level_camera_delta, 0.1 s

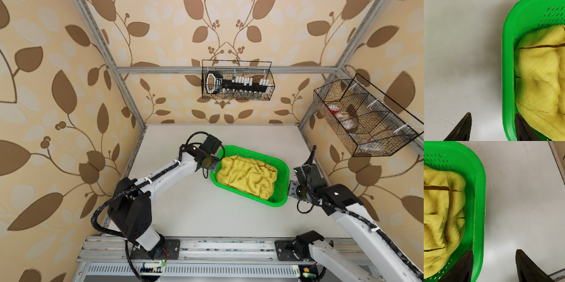R 366 644 251, 20 87 45, 94 -5 -33, 50. L -15 652 395, 14 88 46, 93 4 -37, 50. Camera 792, -1 77 63, 100 1 0

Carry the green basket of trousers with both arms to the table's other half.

R498496490500503505501 L488483489499498495501
